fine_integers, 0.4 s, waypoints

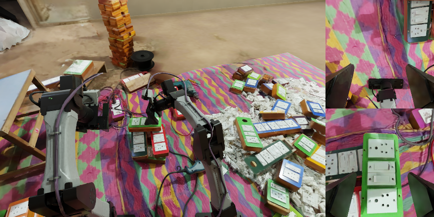R 449 86 180, 2 88 -47, 100 -3 -1, 87. L 279 273 303, 47 -1 -88, 0 -100 2, 87. Camera -112 1 816, 70 0 -72, -2 -100 -2
44889,8623,17985,-15854,-15294,-9428,8700,27900,27265,30277,30318,104,7649,8700

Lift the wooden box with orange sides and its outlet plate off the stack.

44947,8669,16477,-15918,-15163,-9243,8700,27899,27264,30279,30317,104,7649,8700
